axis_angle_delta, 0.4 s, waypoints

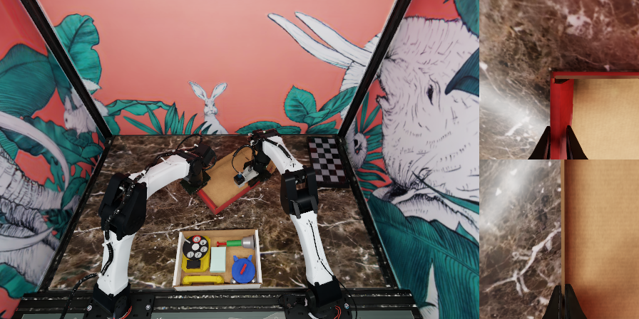R 429 -115 39, -17 27 -95, 78 63 4, 3. L 413 104 40, 24 7 -97, 65 -75 11, 17. Camera -126 -58 870, 64 -1 -77, -1 -100 0

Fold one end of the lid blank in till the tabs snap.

right position: 0.0 -0.4 0.0; rotation: -0.60 0.77 -0.22 0.1; gripper: 0.0
left position: -0.3 0.1 -1.6; rotation: 0.83 0.55 -0.09 6.1; gripper: 0.0
